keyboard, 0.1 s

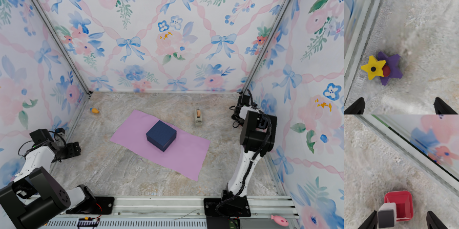R 446 789 579, 45 83 34, 63 -2 -78, 57. L -513 743 348, -16 88 44, 95 1 31, 84. Camera 822, 0 78 62, 100 -1 0

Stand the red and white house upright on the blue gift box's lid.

R> d1 f2 w1 x1 L> a1 f1 s2 i1 q2 x1
